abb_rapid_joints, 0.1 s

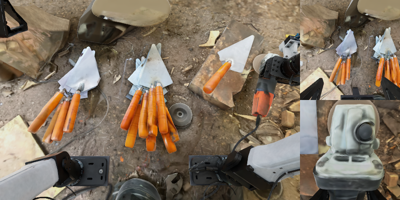R joints -35 110 67 -39 -2 -17, 301 -430 125, 13 -4 -99, -31 -95 0, 58. L joints 13 77 97 -85 7 11, 272 271 423, 44 -2 -90, 0 -100 2, 95. Camera 59 -4 667, 29 0 -96, -1 -100 0
T_ROB_R: MoveAbsJ [-34.9,110.2,66.9,-39.4,-2.3,-17.3], vmax, fine, tool0;
T_ROB_R: g_MoveTo 57.5;
T_ROB_L: MoveAbsJ [13.4,77.0,97.1,-84.7,7.0,11.2], vmax, fine, tool0;
T_ROB_L: g_MoveTo 94.6;

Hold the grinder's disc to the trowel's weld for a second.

T_ROB_R: MoveAbsJ [-35.4,109.9,68.3,-35.6,0.5,-16.4], vmax, fine, tool0;
T_ROB_R: g_MoveTo 16.6;
